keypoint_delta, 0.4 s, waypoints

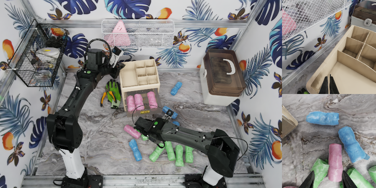R 121 832 344, 30 80 53, 83 6 -56, 44. L -93 648 617, 64 44 63, 69 4 -72, 5. Camera 944, 1 83 56, 100 -1 0

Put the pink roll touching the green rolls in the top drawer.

R504525500509508491515496485 L501517498497517489491519495
